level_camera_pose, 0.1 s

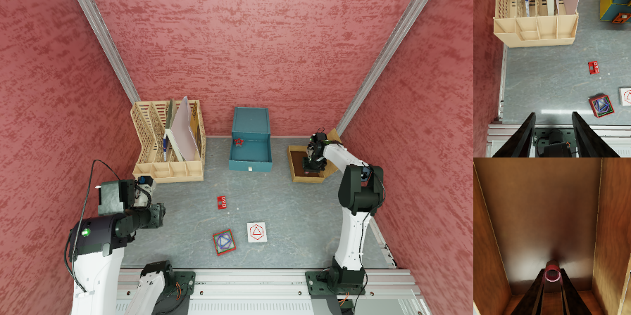R 383 770 533, 2 98 20, 100 0 -10, 20. L -262 565 224, 0 86 51, 100 -1 1, 56. Camera 799, 1 78 63, 100 -1 0
R596693383502598520600500490020 L434641306500586551600499501056

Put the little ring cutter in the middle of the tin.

R595685381501598519600500493000 L434641306500586551600499501057
